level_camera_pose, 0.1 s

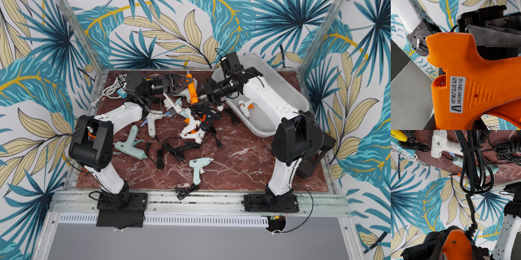R -9 673 510, -85 53 -2, 20 29 -93, 28. L -29 583 522, 99 -15 6, 10 84 53, 31. Camera 928, -1 87 49, 100 2 0
R498668378415553498520529407028 L493646380599485506510584553031

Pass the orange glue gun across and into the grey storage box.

R498667377414552498521530407000 L490647381599485506509584553055
